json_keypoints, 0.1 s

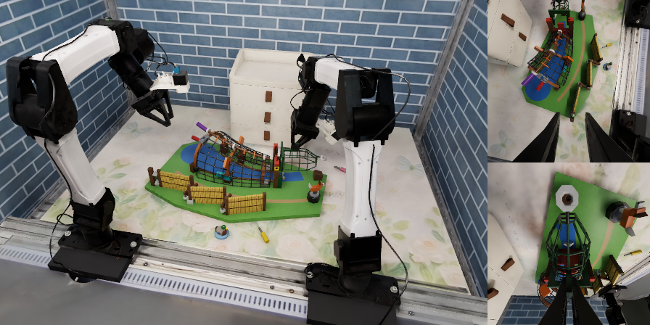R 354 -142 139, -4 25 -97, -99 -16 0, 7. L 251 196 249, 7 -49 -87, -99 -16 1, 37. Camera -467 -153 704, 77 15 -62, 20 -98 0
{"right": {"points": [358.1, -172.2, 254.6, 367.0, -140.0, 138.6, 340.7, -144.1, 138.4]}, "left": {"points": [242.8, 254.9, 353.6, 223.5, 191.6, 249.6, 279.4, 200.4, 249.2]}}

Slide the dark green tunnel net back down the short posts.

{"right": {"points": [357.8, -171.3, 251.9, 363.3, -139.0, 136.1, 343.5, -142.1, 136.0]}, "left": {"points": [242.8, 254.9, 353.6, 223.2, 191.5, 249.6, 279.5, 200.4, 249.2]}}
